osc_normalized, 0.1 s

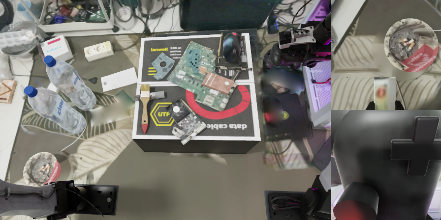R 458 -362 31, 6 10 -99, 100 0 6, 73. L -9 555 -9, 37 23 -90, 56 -83 2, 21. Camera 1 -4 701, 36 11 -93, 4 -99 -10

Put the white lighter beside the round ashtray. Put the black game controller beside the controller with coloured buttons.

[0.016, -0.012, -0.049, -0.026, 0.008, -0.011, -0.36, -0.017, 0.031, -0.076, -0.002, -0.006, 0.013, 0.76]
